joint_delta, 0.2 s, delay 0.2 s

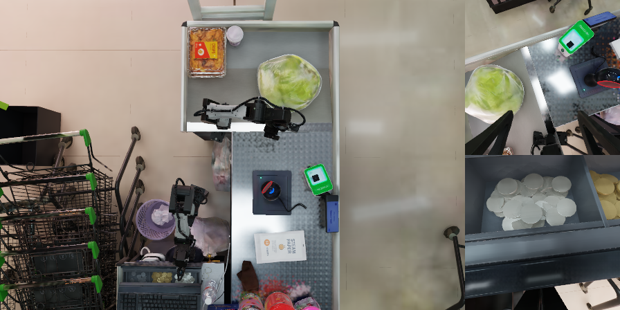R joints -74 64 21 -7 2 1, 69 -498 38, 14 -62 -77, -97 -23 1, 0. L joints 14 79 106 -87 7 11, 277 277 311, 51 0 -86, 2 -100 1, 94. Camera 159 61 1976, -3 2 -100, 94 35 -2

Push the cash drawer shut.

R515669543803518506500
